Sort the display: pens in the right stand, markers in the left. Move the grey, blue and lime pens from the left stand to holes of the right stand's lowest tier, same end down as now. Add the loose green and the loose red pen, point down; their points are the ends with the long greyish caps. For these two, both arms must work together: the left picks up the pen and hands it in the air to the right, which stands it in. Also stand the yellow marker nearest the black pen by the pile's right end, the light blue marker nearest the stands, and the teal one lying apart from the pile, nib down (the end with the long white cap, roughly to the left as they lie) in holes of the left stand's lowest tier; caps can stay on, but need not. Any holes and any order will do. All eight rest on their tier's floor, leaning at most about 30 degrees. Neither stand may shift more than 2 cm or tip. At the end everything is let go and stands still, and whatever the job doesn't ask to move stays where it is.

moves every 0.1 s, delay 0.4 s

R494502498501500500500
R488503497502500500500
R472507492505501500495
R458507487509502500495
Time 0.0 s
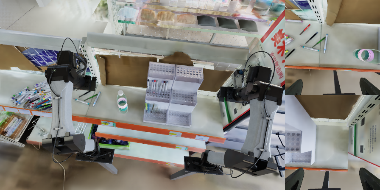C557 R606651349506587549600499490092 L432654365504588547600499492092

R445511481512504500490
R441515480513507501490
R441522483513510502490
R445526488514514502490
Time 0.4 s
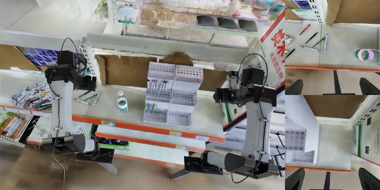C557 R599654349503586551600500494089 L432654365504588547600499492092

R449530494515516502490
R452531499517517502490
R454533505518517502490
R454536508518516501490
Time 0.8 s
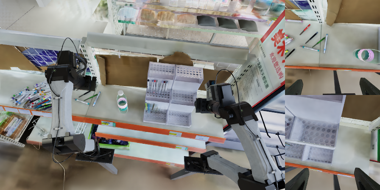C557 R574661343498579561600501503074 L432654365504588547600499492092

R454538510518514501490
R453538510518512501490
R454536509518511501490
R455535508518509501490
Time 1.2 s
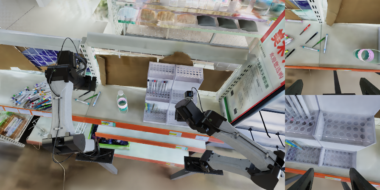C557 R551675342500571571600502499058 L432654365504588547600499492092

R462529507516508501490
R469524506514507500490
R477515509513505500490
R478507514512504502490
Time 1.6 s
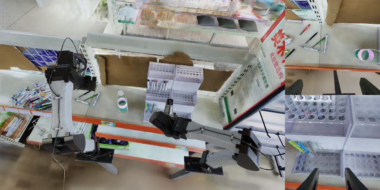C557 R528692346504558581600504492041 L432654365504588547600499492092

R486500521510503502490
R493500527507502500494
R500498525505502498500
R505499522503502496500
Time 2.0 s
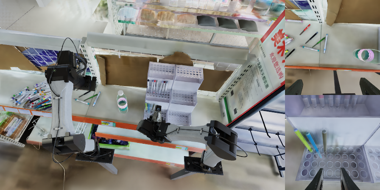C557 R520704348508551586599504489025 L432654365504588547600499492092

R502499512502501496500
R501498507502500497500
R499498505
R500497504
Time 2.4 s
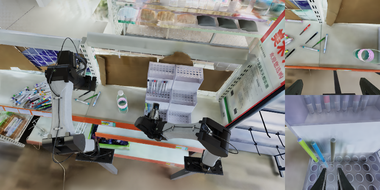C557 R518705355508547588599507488019 L432654365504588547600499492092

R501498504
R501498504
R501498503
R501498502
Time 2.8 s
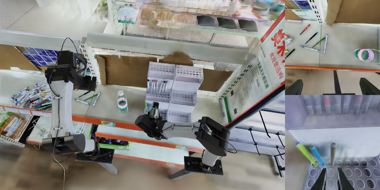C557 R518705355508546588599506488019 L432654365504588547600499492092

R500498502
R500498502
R500498501
R500497501
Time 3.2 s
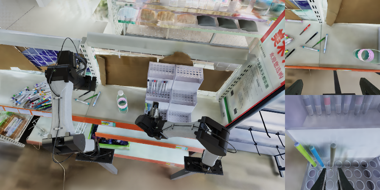C557 R518705356508546588599505489019 L432654365504588547600499492092

R499498501
R499498501
R499498501
hold
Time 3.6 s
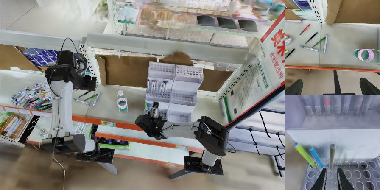C557 R518705356509545589599504488019 L432654365504588547600499492092

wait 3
R501501504
R502503509500500501500
R503505512
R503509512
R502510508497498498500
R501510505497497498500
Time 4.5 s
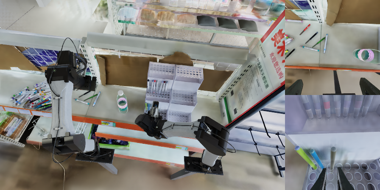C557 R518704358509544589599507487019 L432654365504588547600499492092

R499508501497497498500
R500509499497498498500
R501509499497498498500
R501508499497499499500
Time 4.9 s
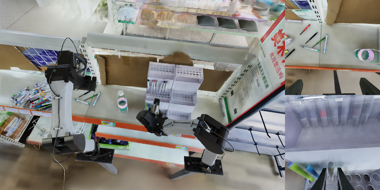C557 R519704362510542590599508486019 L432654365504588547600499492092

R501508499497499499500
R501508499497499499500
R501507499
R501505499498499500495
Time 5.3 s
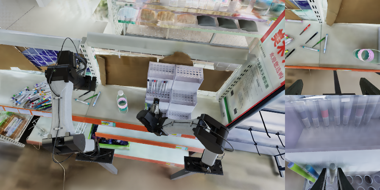C557 R519704363509543590599507487019 L432654365504588547600499492092

R501503499499499500495
R501502498499500500492
R502502498499500499493
R501501498500500499495
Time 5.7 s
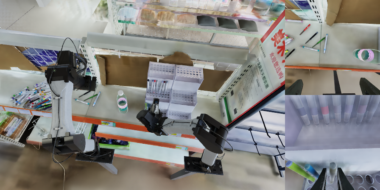C557 R519705363508544589599507487017 L432654365504588547600499492092

R501501499500500500495
R501501499500500500495
R502501498500500499495
R502501499500500499505
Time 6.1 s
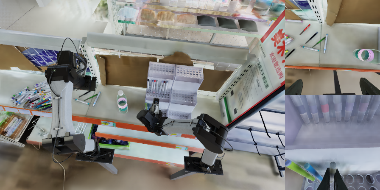C557 R519705363508545589599507488007 L432654365504588547600499492092

R502501499
R502501499
R502501499
R501501499
R501501499
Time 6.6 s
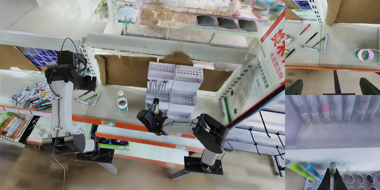C557 R519705363508545589599507488007 L432654365504588547600499492092

R501501499
R502501499
R501501499
R496491499500499498500
R490482498500499497500
R489464498502499496500
R489448500506500498500
R490435502510500502500
R491424501512501504500
R492431501512501505500
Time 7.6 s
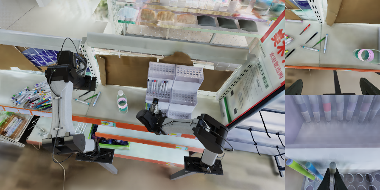C557 R518705361510548587599500489007 L432654365504588547600499492092

R492442501511501505500
R492459502508500505500
R491468502506500505500
R496471500505501506500
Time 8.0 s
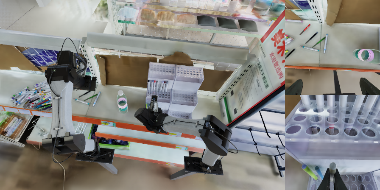C557 R518695361512545588599496489007 L432654365504588547600499492092

R502471499505502507500
R518470497505506508500
R534473494505510508500
R553477491505515508500
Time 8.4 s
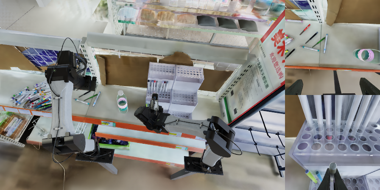C557 R519690361514542590599494488007 L432654365504588547600499492092

R564479492506519508500
R571479492507522509500
R571479492508523511500
R567481493509522511500
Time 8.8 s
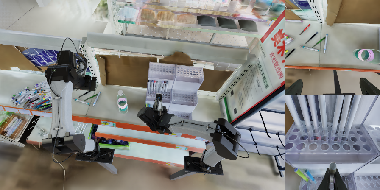C557 R530687357521542588598490482007 L432654365504588547600499492092

R562482494509520511500
R551484495508517509500
R543485496507514508500
R530491498507511507500
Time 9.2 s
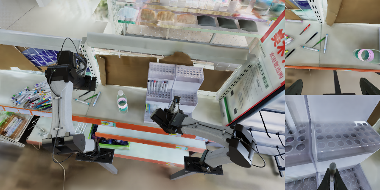C557 R555685352540541582591489461007 L432654365504588547600499492092

R523495498506508505500
R513504500505505504500
R506509502506503504500
R501508503506502504500
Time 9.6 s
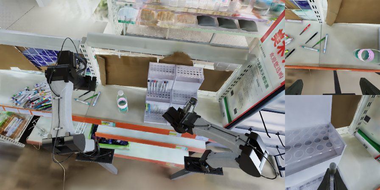C557 R570684349551541576585493447007 L432654365504588547600499492092

R500505503504502503500
R498498504504502503500
R497495505505502503500
R497494505505502504500
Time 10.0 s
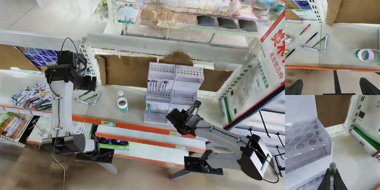C557 R575690348554540574582494444007 L432654365504588547600499492092

R497493505505502504500
R497493505505501504500
R497493505504501504500
R499494503503501502500
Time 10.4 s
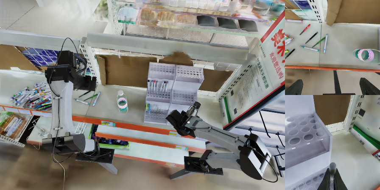C557 R576691348554540574582494443007 L432654365504588547600499492092

R499494502502501502500
R499495502
R498495502
R498495502
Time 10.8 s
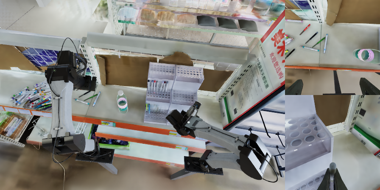C557 R575690348554540574582496443007 L432654365504588547600499492092

R498495502
R499497501
hold
hold
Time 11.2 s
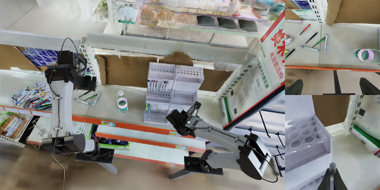C557 R575690348554539574582498442007 L432654365504588547600499492092

hold
R502502500500500498500
R503504500499501497500
R503504500
